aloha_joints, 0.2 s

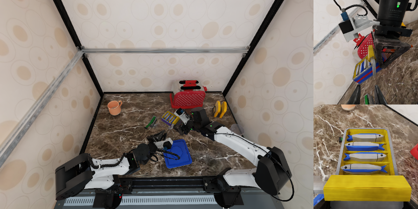R joints 32 77 51 -16 -15 -14, 308 -71 177, 49 60 -64, 78 -63 0, 76. L joints -62 70 18 50 -24 44, 224 21 215, 78 -63 -2, -46 -54 -70, 21. Camera -121 66 879, 64 -1 -77, -1 -100 0
[-1.085, 1.217, 0.321, 0.867, -0.421, 0.774, 0.23, 0.554, 1.339, 0.895, -0.276, -0.263, -0.242, 0.81]

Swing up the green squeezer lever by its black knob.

[-1.000, 1.117, 0.334, 0.497, -0.406, 0.534, 0.30, 0.400, 1.147, 0.694, -0.272, -0.300, -0.264, 0.70]
